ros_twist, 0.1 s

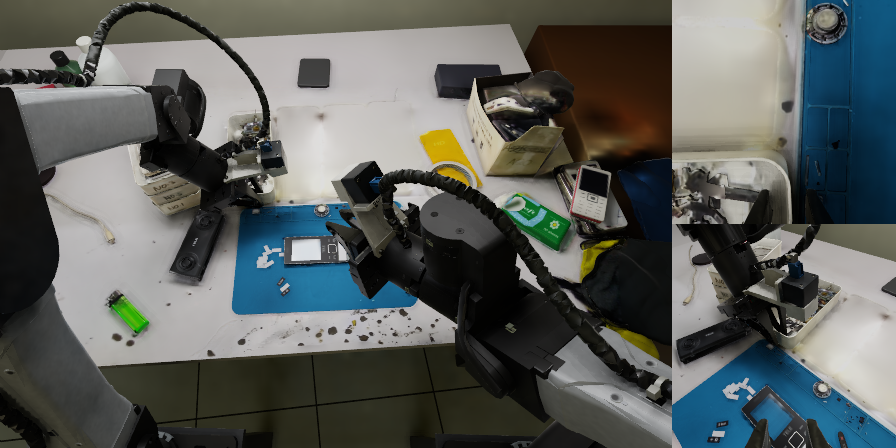R 272 2 146, 63 68 -38, 73 -68 -1, 22. L 384 147 27, 10 -49 -87, -99 -12 -5, 21. Camera 52 -3 549, 48 2 -88, 2 -100 -1

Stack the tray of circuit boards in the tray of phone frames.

right_twist: {linear: {x: 0.000, y: 0.000, z: 0.000}, angular: {x: 0.00, y: 0.00, z: 0.00}}
right_gripper: {position: 0.022}
left_twist: {linear: {x: 0.000, y: 0.000, z: -0.005}, angular: {x: 0.00, y: 0.00, z: 0.00}}
left_gripper: {position: 0.000}
